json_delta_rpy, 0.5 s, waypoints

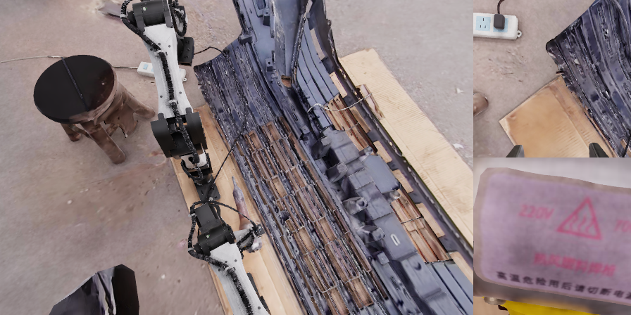R 2 -37 77, 12 -3 -99, 4 -100 4, 43. L 69 491 311, 23 37 -90, 87 -50 2, 43. Camera 7 -81 888, 15 35 -92, 92 -38 0

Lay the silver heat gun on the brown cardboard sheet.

{"right": {"position": {"x": -3.9, "y": 5.4, "z": -22.6}, "rotation": {"roll": 2.1, "pitch": -2.0, "yaw": 0.0}, "grip": 0.00}, "left": {"position": {"x": 63.4, "y": -33.9, "z": -5.1}, "rotation": {"roll": 1.4, "pitch": 1.3, "yaw": -8.5}, "grip": 0.47}}
